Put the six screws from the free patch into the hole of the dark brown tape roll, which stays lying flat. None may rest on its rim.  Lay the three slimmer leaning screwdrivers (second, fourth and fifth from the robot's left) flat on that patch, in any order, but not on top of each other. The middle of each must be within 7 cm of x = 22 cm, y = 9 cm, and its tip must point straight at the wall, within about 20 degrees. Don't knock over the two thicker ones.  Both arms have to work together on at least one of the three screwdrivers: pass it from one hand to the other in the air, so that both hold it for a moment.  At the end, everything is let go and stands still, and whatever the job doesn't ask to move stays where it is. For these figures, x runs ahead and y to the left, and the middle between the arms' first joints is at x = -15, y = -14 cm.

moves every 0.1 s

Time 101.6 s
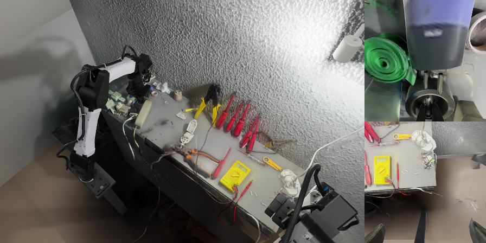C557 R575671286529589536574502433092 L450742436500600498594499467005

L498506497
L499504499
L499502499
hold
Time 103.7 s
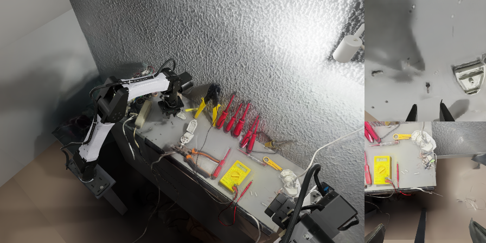C557 R575671286529589536574502433092 L488737409498600498591502542021

L505511491500484500500
L504503494500490500500
L504500494500495500500
L504500494
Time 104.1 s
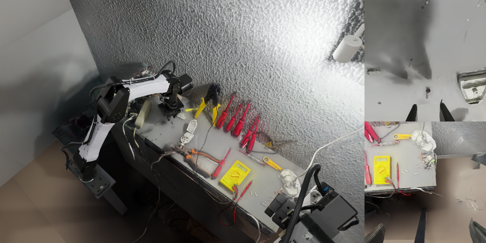C557 R575671286529589536574502433092 L488739409498600498586502551021

L504500494
L504499494
L504499495
L502499497
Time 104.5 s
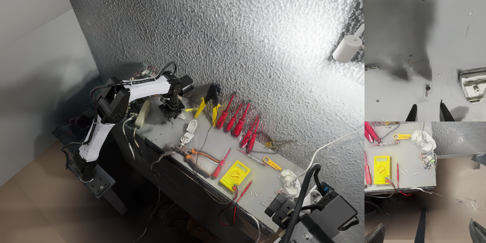C557 R575671286529589536574502433092 L489739407498600498585502552021

hold
hold
hold
L499507498
L497514496
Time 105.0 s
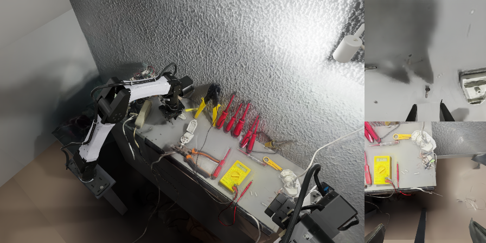C557 R575671286529589536574502433092 L489741407498600498585502552021

L497518496
L498516498
L500512500
L500510499
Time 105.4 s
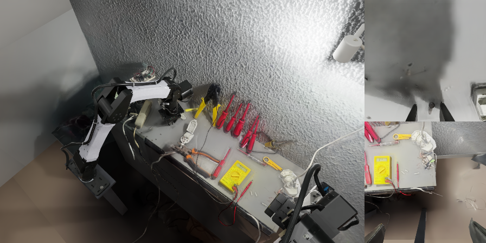C557 R575671286529589536574502433092 L489746406499600499585502552021

L499507499
L499507499
L499508499
L499507499
L499507499
L499507499
L499507499
L499507499
L499507499499500500478
L499507499499500500478
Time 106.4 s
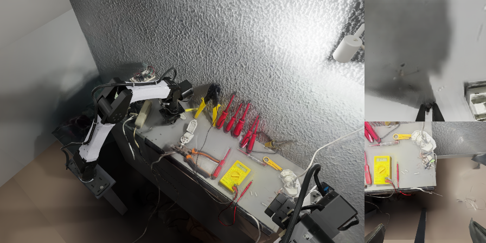C557 R575671286529589536574502433092 L490746407501600500585499552005

L495507496498500502494
L495507496498500502500
L496494498498503502500
L498481500498506502500
L503454506499512501496
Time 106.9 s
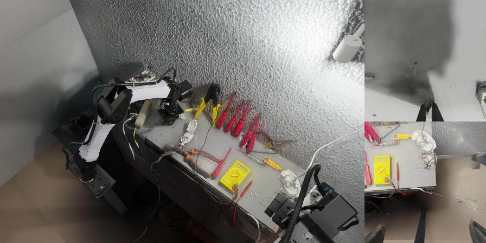C557 R575671286529589536574502433092 L487744405496600496586505550005

L514430517501517497496
L502428531503525495496
L484440539503531494496
L456468545501535497496
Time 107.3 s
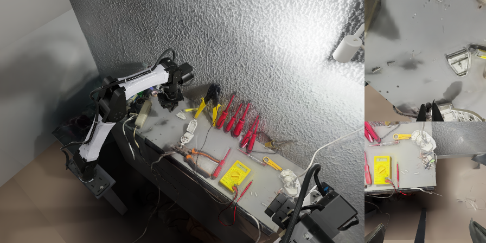C557 R575671286529589536574502433092 L486725412497600497595504530005

L441483550501536497496
L432489547501538497496
L432485544502540496496
L439488542504540495496
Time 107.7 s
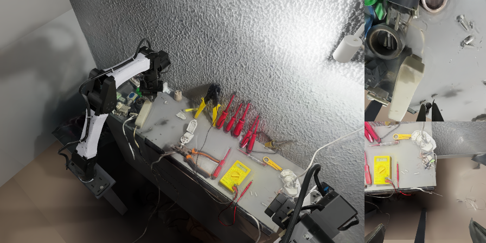C557 R575671286529589536574502433092 L464726427496600494600504500005

L444495540504539495496
L459500529504532496496
L472501521503525497496
L487495512503517498496
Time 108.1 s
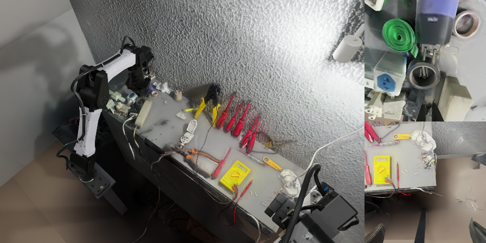C557 R575671286529589536574502433092 L451730435498600494597501474005

L495490507503511498496
L497490506503506498496
L498490506503503498496
L497490506503502498496
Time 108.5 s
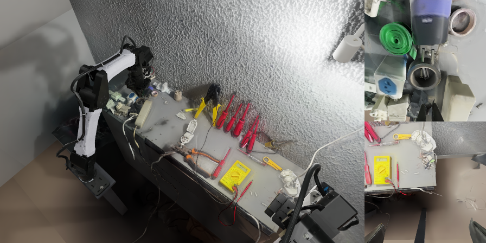C557 R575671286529589536574502433092 L451730435498600495595500468005

L497490506503501498496
L498490505503501498496
L499490505503500498496
L500491503503500498496
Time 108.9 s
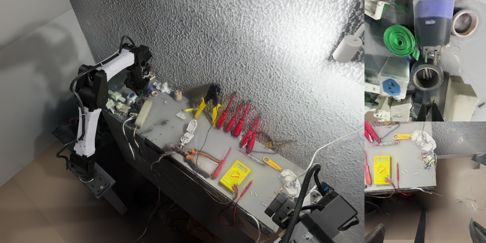C557 R575671286529589536574502433092 L450730436498600496594500467005

L501492503
L501494501
hold
hold
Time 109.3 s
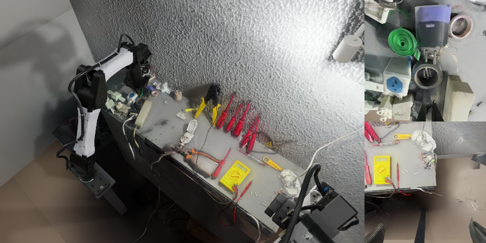C557 R575671286529589536574502433092 L450728437499600498594500467005

hold
L500509500
L501518499
L500532496
L499541493497500502496
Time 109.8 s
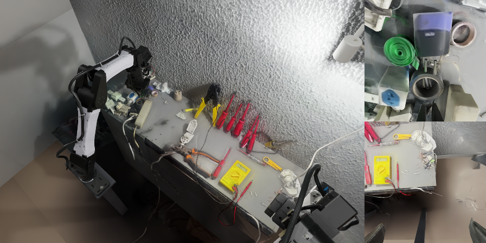C557 R575671286529589536574502433092 L451733438501600500594499467005

L499536492497500502496
L499531492496500502496
L500523492496500502496
L500518493496500502496
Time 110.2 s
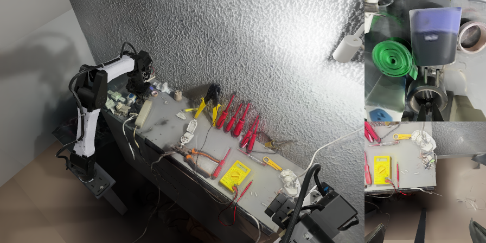C557 R575671286529589536574502433092 L451738438501600501594499467005

L500517493496500502496
L500516493496500502496
L500516492495500502496
L500516492495500502496
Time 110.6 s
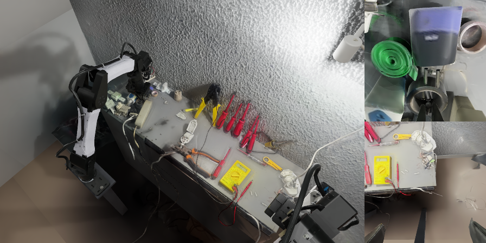C557 R575671286529589536574502433092 L451739438501600501594499467005

L501500497496502502514
L502482502497504502506
L509451507500510500500
L518429511503516498500
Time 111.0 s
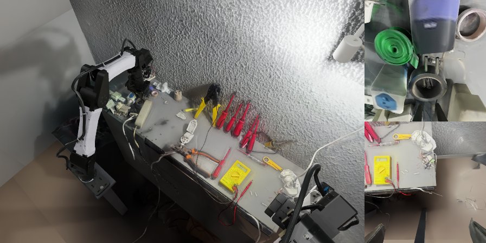C557 R575671286529589536574502433092 L450731437498600494593500464011

L530446484504524497511
L541475456504530497511
L543496428501534500506
L543496423502534499500
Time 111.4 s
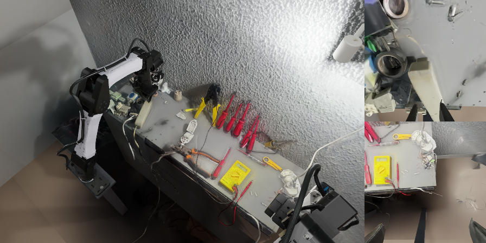C557 R575671286529589536574502433092 L462726421497600495578499438021

L532512440503529498500
L524532455502525497500
L512537473500518499500
L503531483499513501500
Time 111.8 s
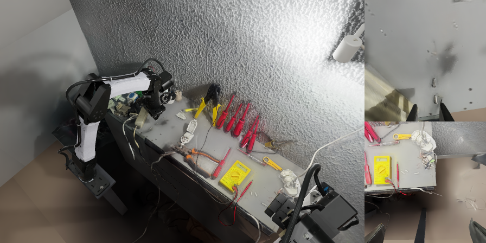C557 R575671286529589536574502433092 L470736407498600497561499421021

L503513494501508500500
L502505495500506500500
L502500497500504500500
L503500498501503500500
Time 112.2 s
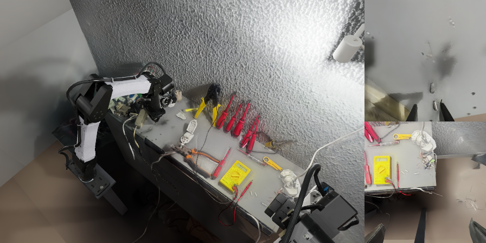C557 R575671286529589536574502433092 L470739406498600497558499418021

L503499499
L503499499
L502499499
hold
